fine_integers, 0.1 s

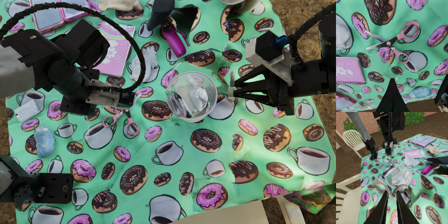R 185 -73 177, 2 91 -42, 97 -12 -22, 19. L 197 247 61, 1 0 -100, -99 16 0, 0. Camera -7 -2 694, 27 11 -96, 3 -99 -11
18501,-7349,17725,-16718,-12845,-8462,1868,19686,24727,6141,-20349,23842,0,0

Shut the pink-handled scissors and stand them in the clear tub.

19769,-5604,21284,-15957,-11916,-10218,1370,19605,24741,6064,-20287,23886,73,0
